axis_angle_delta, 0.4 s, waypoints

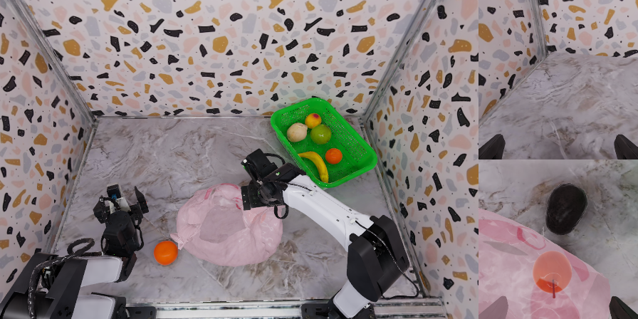R 310 -101 129, 30 6 -95, 15 -99 -2, 89. L 332 335 122, 91 37 -18, 36 -93 -9, 94. Camera -82 -14 924, 56 -2 -83, -2 -100 1

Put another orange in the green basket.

right position: -3.0 1.0 -2.8; rotation: -0.36 0.41 -0.84 5.7; gripper: 9.0
left position: 0.0 0.0 0.0
